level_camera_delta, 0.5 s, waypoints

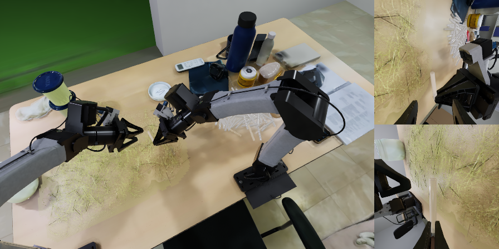R -110 628 315, -73 60 -32, 55 80 24, 7. L -174 601 331, 72 59 35, 52 -81 28, 46. Camera 742, -1 85 52, 100 1 0

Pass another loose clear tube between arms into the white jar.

R492490496498498503493 L505498498500503498501
